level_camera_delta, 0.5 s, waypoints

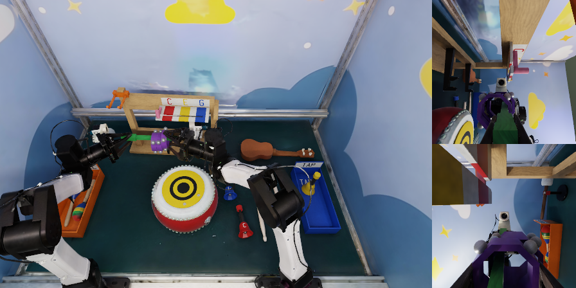R -161 651 558, -94 -3 35, -3 100 1, 63. L -297 643 557, 80 0 61, 0 -100 0, 18. Camera 893, 1 77 64, 100 -1 0

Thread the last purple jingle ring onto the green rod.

R488509499498501498459 L500500500500500500482
